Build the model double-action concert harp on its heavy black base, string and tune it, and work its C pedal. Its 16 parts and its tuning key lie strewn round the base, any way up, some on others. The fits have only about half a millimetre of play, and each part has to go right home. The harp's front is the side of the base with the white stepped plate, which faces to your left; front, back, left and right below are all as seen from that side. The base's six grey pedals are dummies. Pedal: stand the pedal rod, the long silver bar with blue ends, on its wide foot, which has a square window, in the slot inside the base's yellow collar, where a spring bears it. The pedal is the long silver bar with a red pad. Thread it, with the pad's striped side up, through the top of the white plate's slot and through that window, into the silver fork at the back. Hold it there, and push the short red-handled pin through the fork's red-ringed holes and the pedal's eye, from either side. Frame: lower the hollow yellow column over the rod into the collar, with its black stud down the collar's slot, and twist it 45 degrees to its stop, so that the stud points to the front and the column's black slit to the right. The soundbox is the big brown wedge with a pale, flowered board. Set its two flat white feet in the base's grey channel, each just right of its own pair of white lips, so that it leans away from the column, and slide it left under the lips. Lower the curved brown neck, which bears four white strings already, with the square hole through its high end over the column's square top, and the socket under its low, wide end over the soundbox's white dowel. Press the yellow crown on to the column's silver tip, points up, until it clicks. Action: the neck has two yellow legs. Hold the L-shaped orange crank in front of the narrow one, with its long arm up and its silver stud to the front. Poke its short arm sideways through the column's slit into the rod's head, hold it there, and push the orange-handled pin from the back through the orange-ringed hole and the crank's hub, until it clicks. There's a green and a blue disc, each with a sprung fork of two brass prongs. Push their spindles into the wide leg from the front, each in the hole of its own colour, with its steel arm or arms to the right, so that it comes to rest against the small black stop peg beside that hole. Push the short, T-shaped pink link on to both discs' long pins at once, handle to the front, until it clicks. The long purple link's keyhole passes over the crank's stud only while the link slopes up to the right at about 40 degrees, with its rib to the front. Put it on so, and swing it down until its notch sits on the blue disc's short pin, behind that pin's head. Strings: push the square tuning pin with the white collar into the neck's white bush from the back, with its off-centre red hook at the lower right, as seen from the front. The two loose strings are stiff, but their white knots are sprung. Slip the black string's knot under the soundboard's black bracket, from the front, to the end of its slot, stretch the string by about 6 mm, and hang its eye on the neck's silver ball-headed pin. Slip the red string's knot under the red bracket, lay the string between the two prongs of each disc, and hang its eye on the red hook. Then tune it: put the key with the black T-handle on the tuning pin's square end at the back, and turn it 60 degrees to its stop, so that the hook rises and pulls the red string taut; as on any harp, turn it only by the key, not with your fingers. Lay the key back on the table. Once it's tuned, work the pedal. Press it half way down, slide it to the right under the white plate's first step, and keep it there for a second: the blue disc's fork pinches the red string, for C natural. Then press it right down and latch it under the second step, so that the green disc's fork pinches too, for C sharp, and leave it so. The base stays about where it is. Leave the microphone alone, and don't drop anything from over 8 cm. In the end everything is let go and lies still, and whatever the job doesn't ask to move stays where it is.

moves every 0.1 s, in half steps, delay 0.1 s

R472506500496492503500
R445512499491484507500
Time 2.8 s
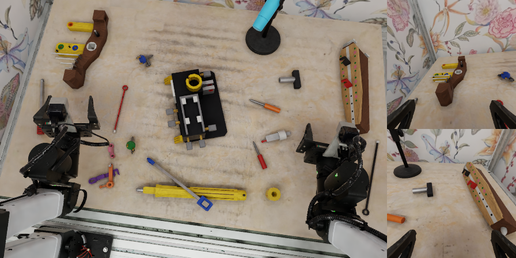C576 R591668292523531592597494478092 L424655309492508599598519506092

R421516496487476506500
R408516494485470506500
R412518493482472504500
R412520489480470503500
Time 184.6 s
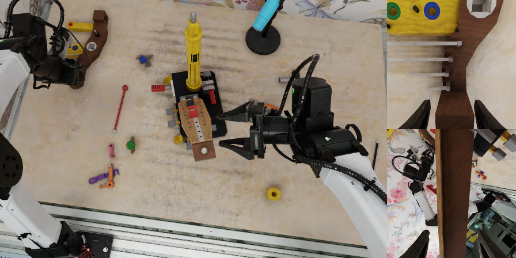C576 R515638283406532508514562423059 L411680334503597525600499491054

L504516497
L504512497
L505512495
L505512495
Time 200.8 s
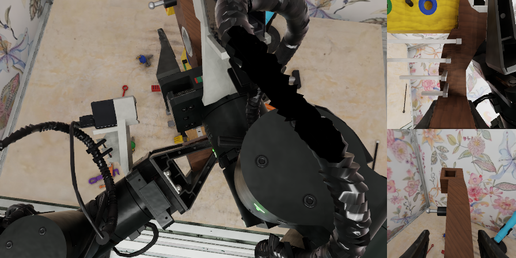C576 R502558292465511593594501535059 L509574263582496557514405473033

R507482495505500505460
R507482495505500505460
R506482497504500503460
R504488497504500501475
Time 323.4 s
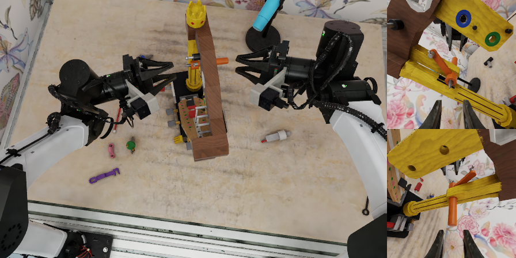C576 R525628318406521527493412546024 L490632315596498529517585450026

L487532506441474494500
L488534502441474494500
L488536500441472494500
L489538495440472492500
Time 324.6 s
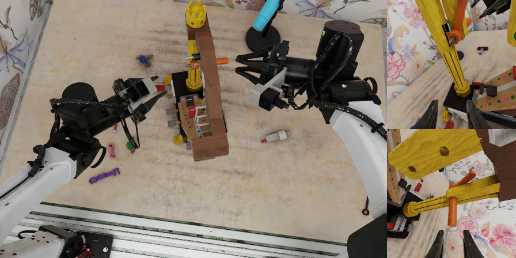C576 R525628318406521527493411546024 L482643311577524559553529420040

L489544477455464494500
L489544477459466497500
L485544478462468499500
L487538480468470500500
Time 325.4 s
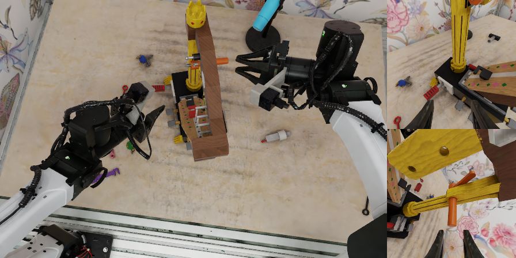C576 R525628318406521527493411546024 L479651304558544568575503434046

L486532474476472501500
L486532470476470501500
L484532470478470501500
L479532466476466501500
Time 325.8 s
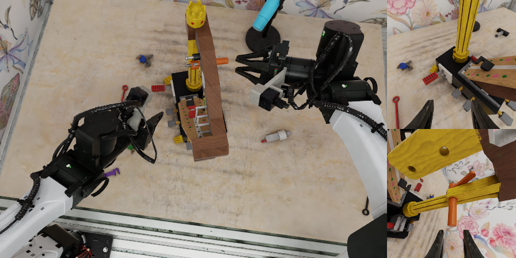C576 R525628318406521527493411546024 L477653300549551570583498444046

L475534465476462501500
L471536462476456499500
L468538456476452499500
L461542451476446499500
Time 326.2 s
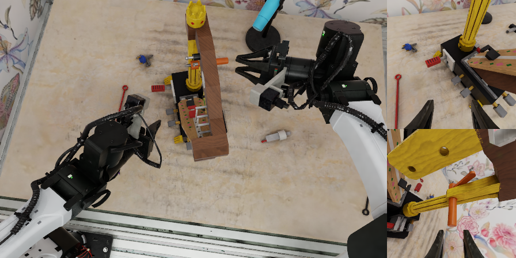C576 R525628318406521527493411546024 L475656294538559571590492458046

L455542447476442501500
L444546441480438503500
L437546438484436504500
L446538455491450505500
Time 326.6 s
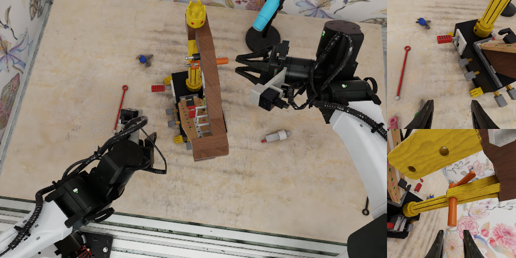C576 R525628318406521527493411546024 L471661285522566572598488481046

L447536463497458508500
L447534469500466512500
L453532466502472514500
L460526473502476512500
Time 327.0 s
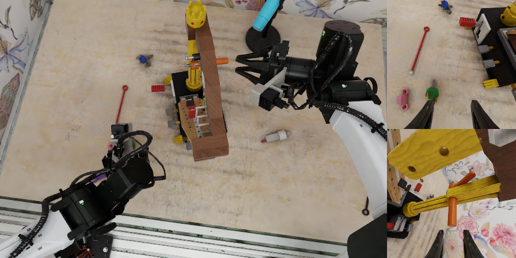C576 R525628318406521527493411546024 L465666279507569572600491499046

L467518480503480510500
L472518486502486512500
L474518489502490512500
L476520489500494514500
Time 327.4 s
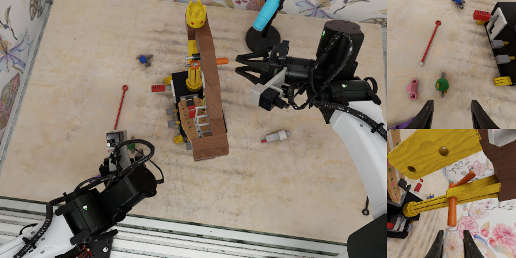C576 R525628318406521527493411546024 L461668276500569572600493507046

L478522489500496514500
L481522490500498516500
L481524490500498516500
L485520492500498514500
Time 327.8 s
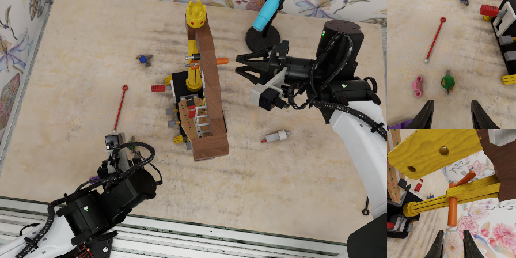C576 R525628318406521527493411546024 L459670275497570572600496508046

L489516493500498512500
L492510497501498510500
L492508497501498510500
L492508497501498510500
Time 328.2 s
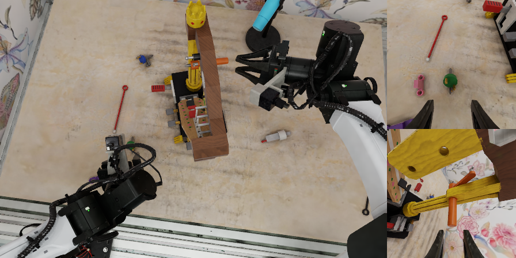C576 R525628318406521527493411546024 L459671274496570571600497508046

L492510497501498510500
L492508497501498508500
L494504499
L494502499
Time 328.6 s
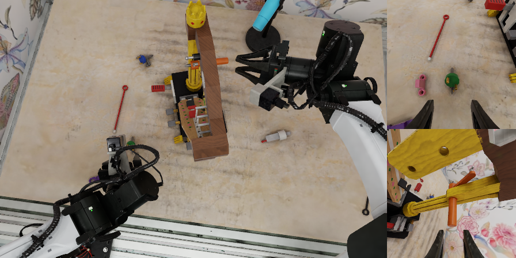C576 R525628318406521527493411546024 L458672274493569572600501509046

hold
hold
hold
hold
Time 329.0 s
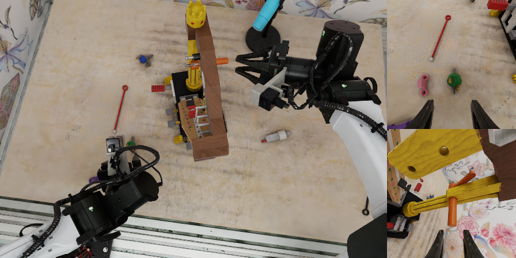C576 R525628318406521527493411546024 L457672274492569572600502509046

hold
L501510510499500496500
L501518522499498494500
L502524530499498494500
L506522533501500492500
L514518530501504492500
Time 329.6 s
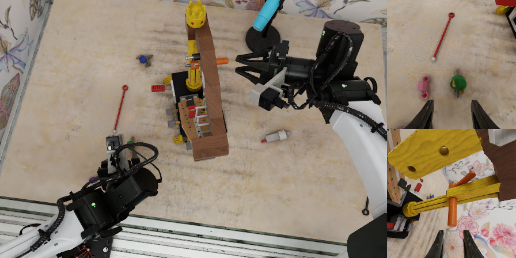C576 R525628318406521527493411546023 L456676276490569571599503512046

L516514530501506492500
L517508524501506492500
L515506522501506492500
L515506520501506492500
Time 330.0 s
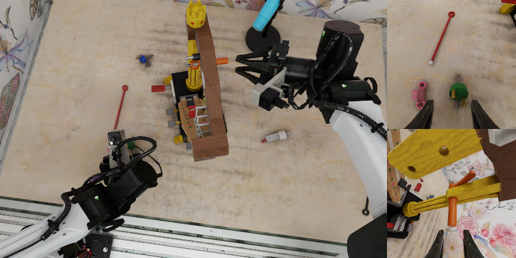C576 R525628318406521527493411546023 L456678279490569572599502512046

L513510520499504492500
L513510519499504492500
L513510520499504492500
L511508519501504492500
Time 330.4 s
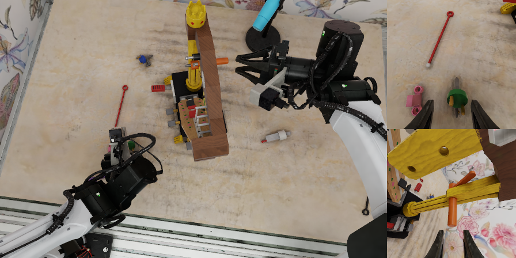C576 R525628318406521527493411546023 L456680281490569572599502512046

L512504515501506494500
L511502511501506494500
L513498510499504494500
L511498509499504494500
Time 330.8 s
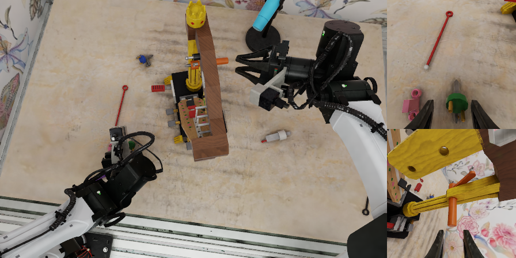C576 R525628318406521527493411546023 L456681282491569572599501511046

L511498509499504494500
L511498509499504494500
L509498507499502494500
L509498505
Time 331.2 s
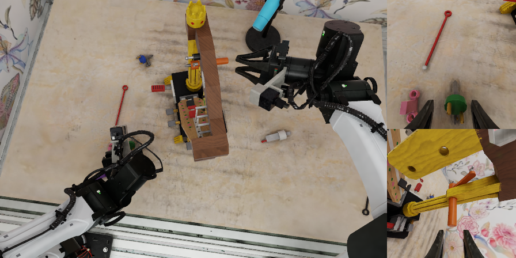C576 R525628318406521527493411546023 L456681283492569572599501510046

L506496503
L504496503
L503496504
L503494504
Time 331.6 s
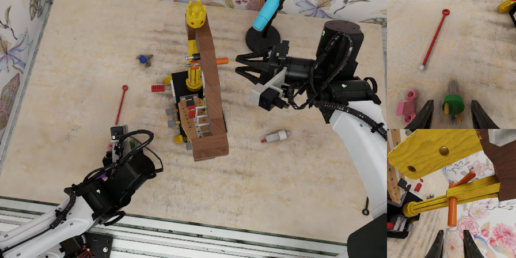C576 R525628318406521527493411546023 L457682283494570571600499510046

L503496504
L503496504
hold
hold
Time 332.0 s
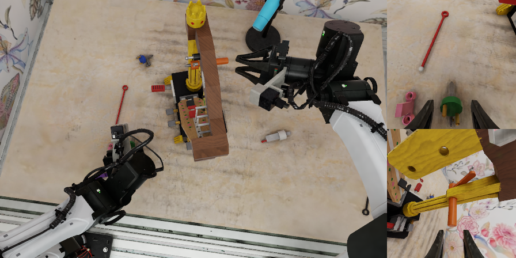C576 R525628318406521527493411546023 L458681283494570572600499510046

hold
L498500500500500500460
L498500500500500500460
L498500498500500500475
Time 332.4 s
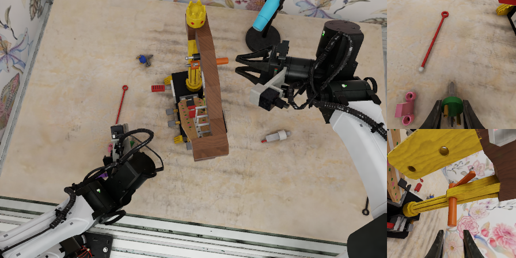C576 R525628318406521527493411546023 L458681283494570572600499510025

L500500498500500500477
L500500498500500500477
L500500498500502500477
hold
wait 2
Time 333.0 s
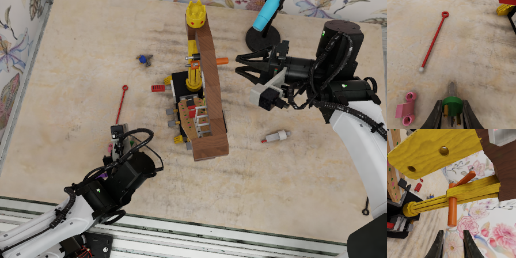C576 R525628318406521527493411546023 L457681283494570572600499510024

hold
L500478498
L498456498
L507440505501498494490
L516434512500498488490
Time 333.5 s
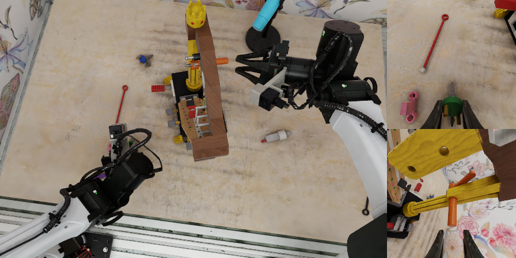C576 R525628318406521527493411546023 L458677283495569572600497509024

L522450517497496476490
L525466519493494465490
L529476518492494455490
L537474519495494446490
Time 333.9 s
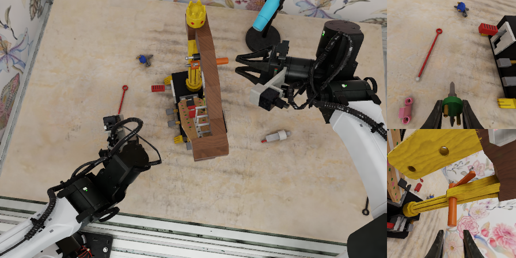C576 R525628318406521527493411546023 L461670286502569572598486511024

L543468523498494440490
L550460528500494436490
L550460528500496436490
L550458528502498435490
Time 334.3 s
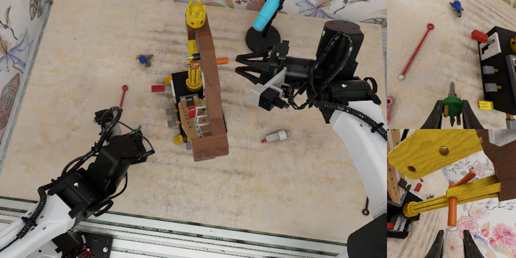C576 R525628318406521527493411546023 L464668289516570570592463515024

L548454528501500433490
L546452526501502433490
L543456523499506434490
L545456518499510434490
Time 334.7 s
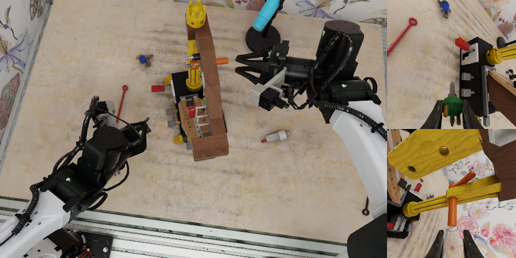C576 R525628318406521527493411546023 L468663293534563570577439518024

L545452516500514436490
L546448514500518436490
L546444512500522437490
L544446510500526439490
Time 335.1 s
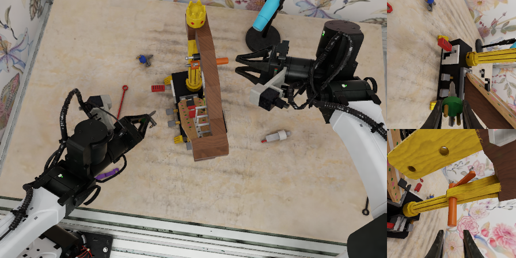C576 R525628318406521527493411546023 L472658296552552568557420517024

L541446505498532442490
L541442503496534442490
L540440497497538444490
L539436491497542448490
